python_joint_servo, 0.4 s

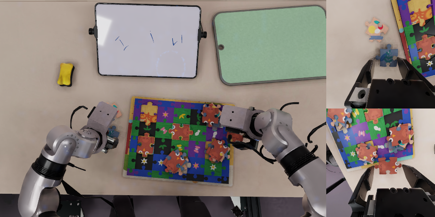R joints -80 -73 79 2 36 37 57, 288 -194 47, 6 29 -96, 96 -28 -2, 67. L joints -53 56 -27 1 -102 87 36, 284 157 30, 25 -13 -96, -45 -89 0, 53. Camera 151 -1 859, 24 0 -97, -2 -100 -1
right.servo_j([-1.388, -1.278, 1.375, 0.036, 0.634, 0.637, 1.002])
right.gripper.move(0.067)
left.servo_j([-0.922, 0.971, -0.472, 0.021, -1.779, 1.526, 0.633])
left.gripper.move(0.053)

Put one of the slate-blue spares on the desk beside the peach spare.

right.gripper.move(0.061)
left.servo_j([-0.907, 1.053, -0.571, -0.042, -1.717, 1.412, 0.513])
left.gripper.move(0.047)
